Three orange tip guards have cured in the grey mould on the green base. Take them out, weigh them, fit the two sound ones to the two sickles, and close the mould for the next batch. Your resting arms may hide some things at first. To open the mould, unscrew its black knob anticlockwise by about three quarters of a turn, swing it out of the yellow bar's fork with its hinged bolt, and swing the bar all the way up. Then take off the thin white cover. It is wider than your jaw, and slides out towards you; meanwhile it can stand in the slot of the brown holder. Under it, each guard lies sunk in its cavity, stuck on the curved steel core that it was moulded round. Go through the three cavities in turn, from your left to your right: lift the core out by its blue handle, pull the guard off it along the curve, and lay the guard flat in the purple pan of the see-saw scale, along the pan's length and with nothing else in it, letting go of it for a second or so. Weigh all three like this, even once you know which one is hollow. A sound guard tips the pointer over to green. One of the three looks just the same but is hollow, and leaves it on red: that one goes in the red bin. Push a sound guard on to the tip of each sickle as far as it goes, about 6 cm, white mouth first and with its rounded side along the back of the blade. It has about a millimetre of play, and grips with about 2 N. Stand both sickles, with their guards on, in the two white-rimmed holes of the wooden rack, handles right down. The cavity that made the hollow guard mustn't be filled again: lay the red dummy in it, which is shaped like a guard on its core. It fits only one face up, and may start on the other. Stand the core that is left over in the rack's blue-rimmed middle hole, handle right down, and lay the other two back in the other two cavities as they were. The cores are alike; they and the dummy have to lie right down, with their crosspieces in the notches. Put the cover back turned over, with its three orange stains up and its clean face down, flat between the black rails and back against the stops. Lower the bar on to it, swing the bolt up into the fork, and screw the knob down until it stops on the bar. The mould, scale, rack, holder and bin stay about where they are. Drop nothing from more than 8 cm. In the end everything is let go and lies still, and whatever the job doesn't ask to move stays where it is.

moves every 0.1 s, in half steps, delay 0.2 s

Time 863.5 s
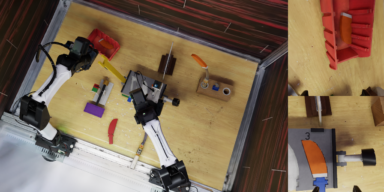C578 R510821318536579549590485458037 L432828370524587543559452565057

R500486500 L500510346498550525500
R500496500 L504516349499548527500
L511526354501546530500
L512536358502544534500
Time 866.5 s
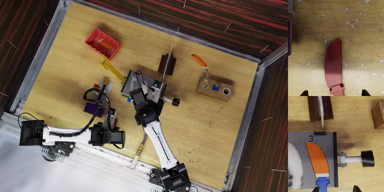C578 R510818318535578551590487459037 L452847286508594533596501471057

L516542506498500492500
L515540504498500492500
L512536503
L512526503
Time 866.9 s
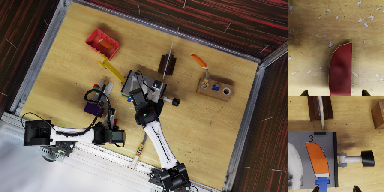C578 R510818318535579551590487459037 L451855288506594533596503473057

L511520504
L509520505
L507522506
L506524504
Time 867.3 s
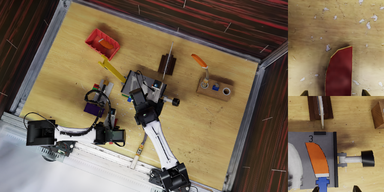C578 R510818318535579551590487459037 L451859288507594533597502474057

L506522504
L506518504
L505512502
L504508500
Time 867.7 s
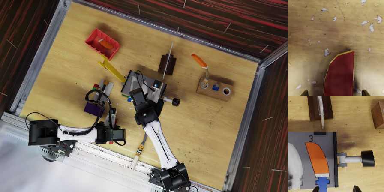C578 R510818318535579551590487459037 L452862289507594533597502474057

L504506498
L501506497
L501506497
L499506498
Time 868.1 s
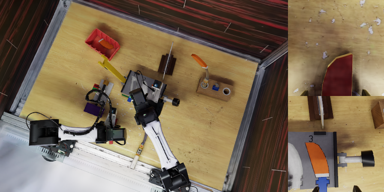C578 R510818318535579551590487459037 L452863290508594533597501474057

L501504497
hold
L501502497498500501460
L501500497498500501460
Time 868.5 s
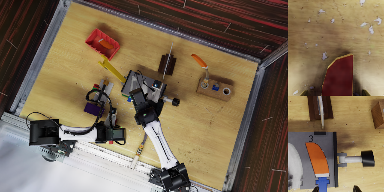C578 R510818318535579551590487459037 L452863290508594533596501473057

L499500498498500501461
L501500497498500501468
L499500498500500500468
L499500498500500500468
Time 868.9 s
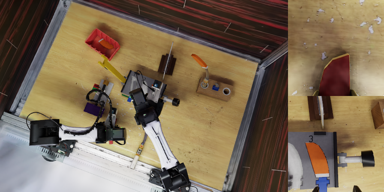C578 R510818318535579551590487459037 L452863290508594533596501473032

L499474498
L499450498
L501426497
L506406499
L507422501
L498450501
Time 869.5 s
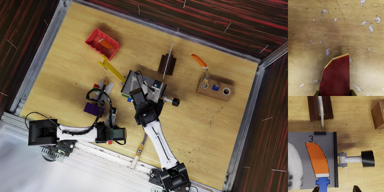C578 R510818318535578551590487459037 L452859289506595532596503473032

L491476500
L494484501
L500482500
L504482500
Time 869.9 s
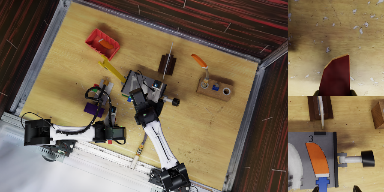C578 R510818318535578551590487459037 L452853289506595532596503473032

L504482500
L507484501
L508490503
L506494504
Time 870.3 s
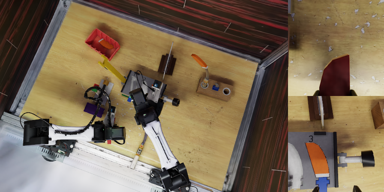C578 R510818318535578551590487459037 L452852289507595532596502473032

L503498503
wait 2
R485466476504500527500 L513466514496488473490
R467430451507500554500 L522432523491478447490
R452396429509502577516 L529404531485470423490
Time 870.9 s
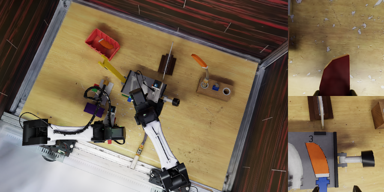C578 R510818318534579551590488459037 L452851289508594532596501473032

R444370416512504589516 L532400532481468414490
R439372414508504591517 L538408526478472413490
R437392410500502588509 L548412524477476411490
R434402414494500584505 L555404523480478408490
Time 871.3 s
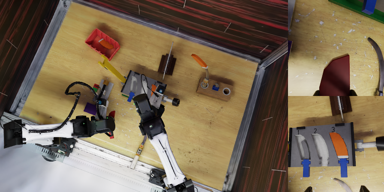C578 R502803310508581558589521459054 L454834295537587532593465488032

R435400415495500581500 L560392525482482403490
R430390420497498580500 L565380527484486397490
R427386421500498581500 L566370529486490392490
R411388431501494583500 L567358531491494390490
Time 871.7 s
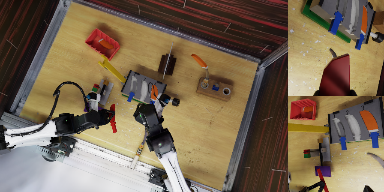C578 R493786300477576560573555459060 L458821301566567534571429504032

R396394440500490586500 L564346530494498386490
R420422464500492564500 L562330531502502383490
R452448482501496541500 L558318531509506379490
R479470492502498523500 L551310530515510379490
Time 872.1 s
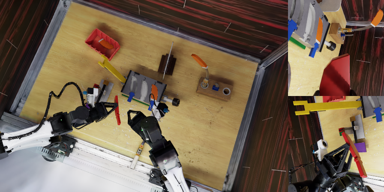C578 R481771290450562561549578460060 L464807307585535539532406513032

R490478492502496514500 L541304527522514375490
R492482493503496512500 L522334510521514400490
R494484492504494509500 L502366495521514425490
R497486493505496506500 L490394483517512446490
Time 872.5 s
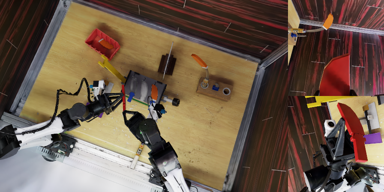C578 R477768290444557560540582459060 L473791315591495541489401512032

R499492494 L485418481516510462490
L489444481513510474490
R501506502 L493458484511508480490
R501506502 L493466485510508484490
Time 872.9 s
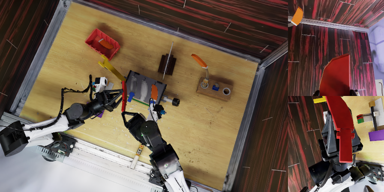C578 R477765289441553560537585462060 L474781316589475539470405509032

R501506502 L494470487509506485490
R501504502 L496480491507506490490
L496488495504504494490
L497494497
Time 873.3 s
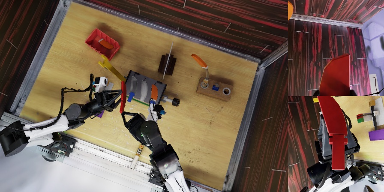C578 R476766288440553560537585462060 L474778314588470536465406507032

hold
hold
L501506502
L501506502
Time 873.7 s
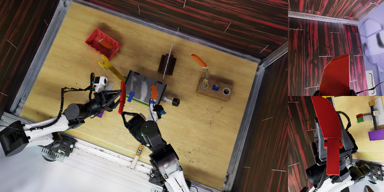C578 R476766288440553560537585462060 L473775314588466534462408506032

L501506502
L501506502
L501506502
L501506502
L501504502
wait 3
R486508513
R477516522500502500500
R471520529
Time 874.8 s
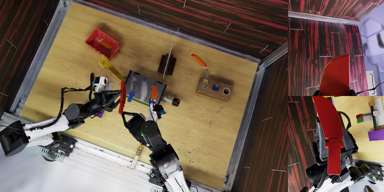C578 R476766289440554560538584462060 L473776314588467534463407506032

R470518527503504501500
R480504520503506503500
R484498518504506505500
R488496517504506505500
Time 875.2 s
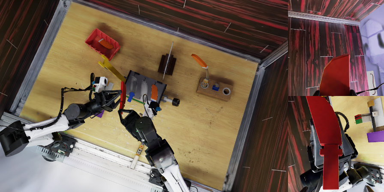C578 R473771292441555559540583461060 L473776314588467534463407506032

R486502517502506504500
R485506516
R485506516
R487506515
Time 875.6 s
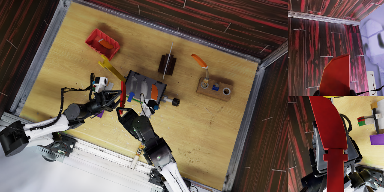C578 R471771294442554561539584463060 L473776314588467534463407506032

R490504511
R492502506
R495498502
R495496502
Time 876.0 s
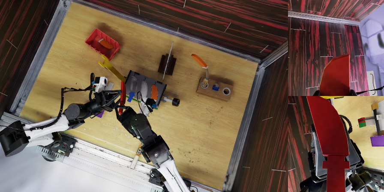C578 R470772296442554561539584462060 L473776314588467534463407506032

R496496502
R496496502
R496498502
hold
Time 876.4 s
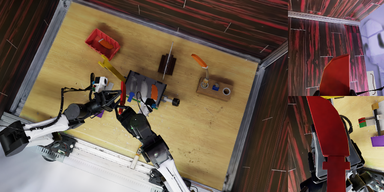C578 R469772296442554561538584462060 L473776314588467534463407506032

hold
hold
hold
R500502500500500500460
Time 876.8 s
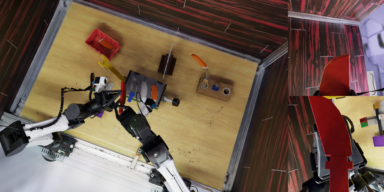C578 R469772296442553562537585462060 L473776314588467534463407506032

R500502500500498500460
R500502500500498500460
R499500498500498500478
R500498500500500500482
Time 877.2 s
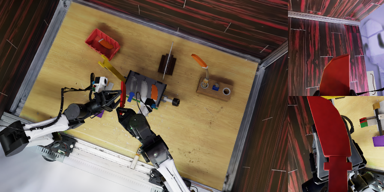C578 R469772296442553562537585462020 L473776314588467534463407506032

R500498500500500500482
R500498500500500500482
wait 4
L500500500502500499528
L500500500502500499528
L500500500502500499525
R501492497
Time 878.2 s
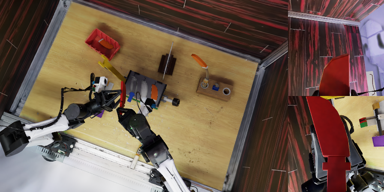C578 R469773297442554562537584461018 L473776314588467534462408506046

R501488497 L502506499
R501488497 L503506501
R501488497 L502506499
R501488497 L483512492
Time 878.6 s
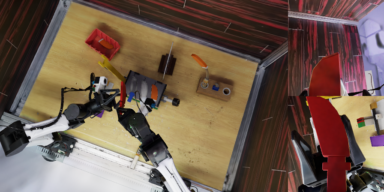C578 R469774297443555561538584460018 L473775314588466534462408506059

R501488497 L470516487
R501488497 L459518483
R501488497 L467504484
R501490497 L474502486
R501490497 L478506486
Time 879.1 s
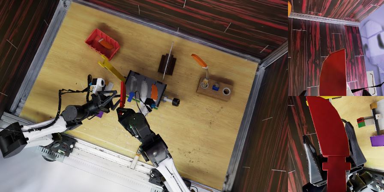C578 R469773297443555561538584460018 L469778313588467535463407506059

R500494500 L478512486
L478510486
L481508487
L482510489
